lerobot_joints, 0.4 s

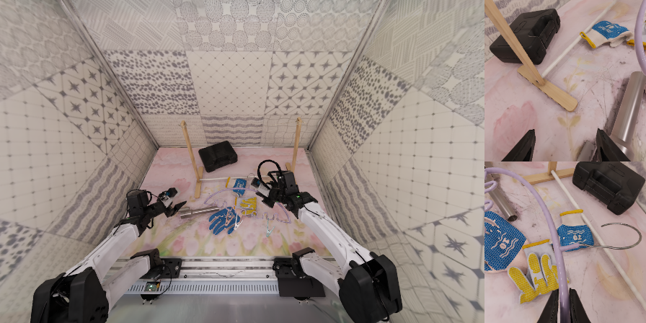R joints 18 67 45 -26 -25 -42, 283 -145 163, 45 59 -67, 87 -44 20, 9. L joints 12 59 21 -4 41 47, 277 249 114, 67 -55 -50, -71 -66 -24, 58. Camera -45 -60 800, 63 -1 -77, 0 -100 0
{"right_j1.pos": 17.6, "right_j2.pos": 66.7, "right_j3.pos": 44.6, "right_j4.pos": -25.7, "right_j5.pos": -24.8, "right_j6.pos": -41.8, "right_grip.pos": 10, "left_j1.pos": 11.6, "left_j2.pos": 58.6, "left_j3.pos": 20.7, "left_j4.pos": -4.0, "left_j5.pos": 41.4, "left_j6.pos": 47.5, "left_grip.pos": 65}

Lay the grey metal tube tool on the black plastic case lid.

{"right_j1.pos": 17.8, "right_j2.pos": 66.1, "right_j3.pos": 45.2, "right_j4.pos": -26.3, "right_j5.pos": -27.1, "right_j6.pos": -41.3, "right_grip.pos": 0, "left_j1.pos": 15.0, "left_j2.pos": 68.6, "left_j3.pos": 29.3, "left_j4.pos": -28.5, "left_j5.pos": 50.0, "left_j6.pos": 77.7, "left_grip.pos": 69}
